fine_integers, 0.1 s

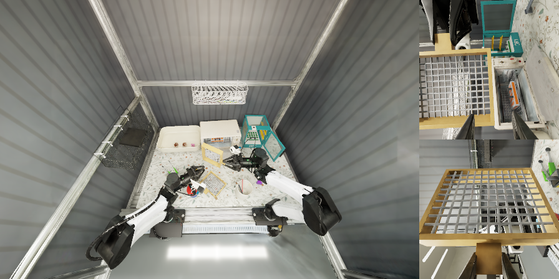R 217 -34 272, 4 100 -1, -1 -1 -100, 26. L 215 94 202, 56 -83 -1, -1 1 -100, 37. Camera -115 49 882, 63 0 -77, -1 -100 -1
21745,-3424,27247,-15809,377,-219,2570,21492,9389,20175,-5798,18923,-18770,3716

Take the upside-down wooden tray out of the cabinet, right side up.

21745,-3424,27258,-15806,372,-224,0,21746,9216,20237,-5819,18872,-18755,3635
